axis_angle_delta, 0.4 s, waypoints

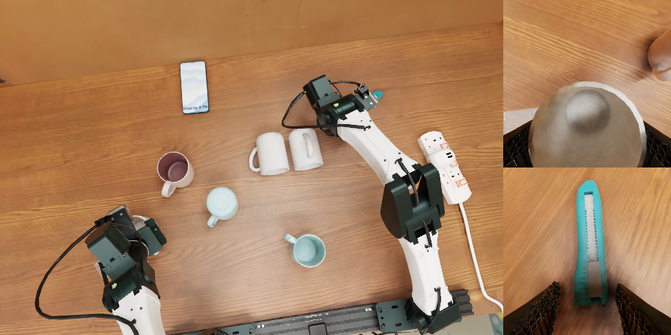R 524 -189 21, 28 -51 -82, -88 -47 -1, 54. L 288 392 95, 46 18 -87, 36 -93 0, 76. Camera 225 124 957, 20 -3 -98, -15 -99 0

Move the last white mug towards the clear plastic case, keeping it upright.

right position: 0.0 -0.3 -0.5; rotation: -0.27 0.71 0.65 0.9; gripper: 5.4
left position: -0.8 -0.4 -1.1; rotation: -0.42 0.90 -0.06 1.8; gripper: 3.5
